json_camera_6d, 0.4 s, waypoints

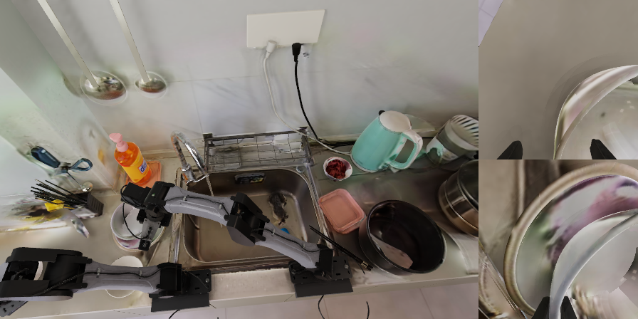R -302 218 863, -34 48 81, -93 -29 -22, 11. L -678 406 770, -20 31 93, -63 -77 13, 60. Camera 902, -3 -57 -82
{"right": {"position": [-0.302, 0.218, 0.863], "rotation": [-0.130, 0.825, -0.550, -0.932, -0.292, -0.217], "gripper": 0.011}, "left": {"position": [-0.678, 0.406, 0.770], "rotation": [-0.752, 0.560, -0.348, -0.630, -0.766, 0.127], "gripper": 0.060}}

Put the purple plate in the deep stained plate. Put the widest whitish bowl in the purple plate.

{"right": {"position": [-0.294, 0.223, 0.859], "rotation": [-0.129, 0.822, -0.554, -0.940, -0.279, -0.195], "gripper": 0.030}, "left": {"position": [-0.679, 0.405, 0.768], "rotation": [-0.752, 0.556, -0.354, -0.627, -0.769, 0.124], "gripper": 0.017}}
